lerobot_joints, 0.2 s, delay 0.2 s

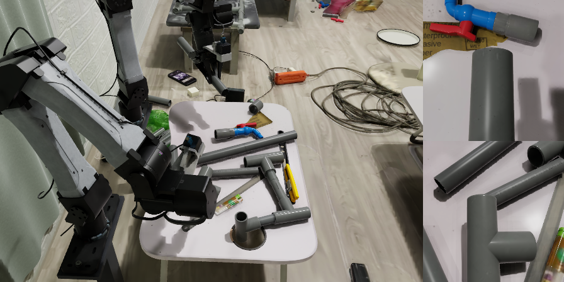R joints -14 72 29 -37 -51 -77, 216 -117 78, 29 73 -62, 93 -38 -2, 55. L joints 36 87 63 -69 30 94, 246 273 130, 25 -43 -87, -85 -53 2, 27. Camera 275 -654 653, -3 77 -64, 100 4 0
{"right_j1.pos": -13.9, "right_j2.pos": 72.3, "right_j3.pos": 28.6, "right_j4.pos": -36.9, "right_j5.pos": -51.2, "right_j6.pos": -77.2, "right_grip.pos": 58, "left_j1.pos": 35.8, "left_j2.pos": 87.0, "left_j3.pos": 63.3, "left_j4.pos": -69.4, "left_j5.pos": 30.0, "left_j6.pos": 94.0, "left_grip.pos": 28}

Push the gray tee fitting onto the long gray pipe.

{"right_j1.pos": -18.6, "right_j2.pos": 73.8, "right_j3.pos": 29.4, "right_j4.pos": -44.8, "right_j5.pos": -54.1, "right_j6.pos": -88.7, "right_grip.pos": 60, "left_j1.pos": 35.8, "left_j2.pos": 87.0, "left_j3.pos": 63.3, "left_j4.pos": -69.4, "left_j5.pos": 30.0, "left_j6.pos": 94.0, "left_grip.pos": 0}
